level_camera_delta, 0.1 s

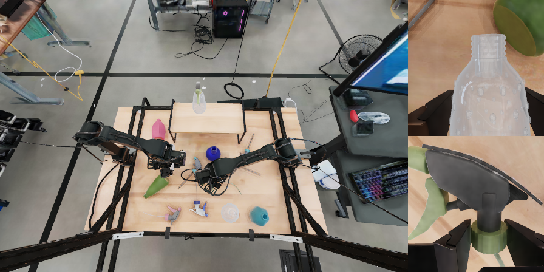R 76 855 140, 5 100 -2, 59 -1 80, 27. L -189 844 209, -2 100 -5, -100 -2 -9, 55. Camera 928, 0 91 42, 100 0 0

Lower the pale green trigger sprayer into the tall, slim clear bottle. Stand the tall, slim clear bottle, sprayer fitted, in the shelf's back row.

R500500500500500500473 L501499499500500499459
